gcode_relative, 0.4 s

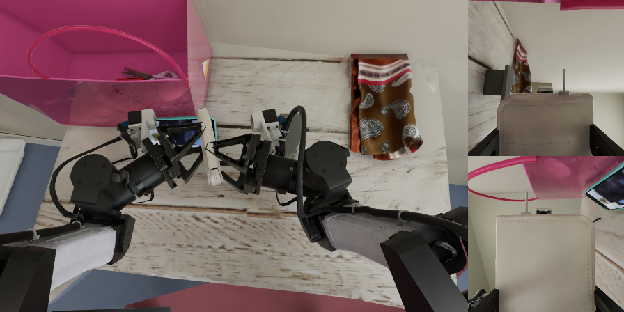R 309 59 169, 21 98 -2, -3 -1 -100, 80. L 341 86 168, 61 -79 -2, 3 0 100, 80. Camera 103 16 701, 37 2 -93, 5 -100 0

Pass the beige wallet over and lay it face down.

T1 G91 G1 X0.7 Y0.1 Z2.4 A0.1 B-0.2 C0.1 S63.2
T2 G91 G1 X0.3 Y0.2 Z1.1 A0.3 B0.1 C0.1 S91.8
